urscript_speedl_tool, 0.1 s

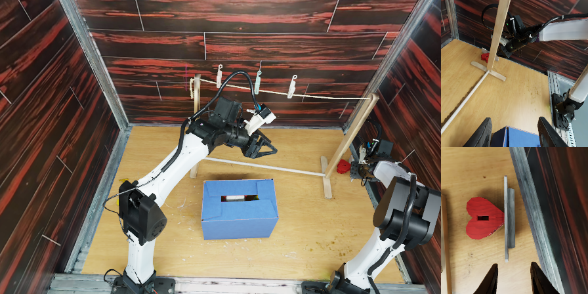R 573 817 516, 26 86 44, 95 -14 -30, 38. L 152 557 449, 91 40 0, 16 -34 -93, 51. Camera 893, 0 78 63, 100 0 0

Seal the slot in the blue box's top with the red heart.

speedl(in_tool([0.000, -0.017, 0.080, 0.00, 0.00, 0.00]), a=5) # right
rq_move(147) # right
speedl(in_tool([0.000, 0.000, 0.000, 0.00, 0.00, 0.00]), a=5) # left
rq_move(108) # left
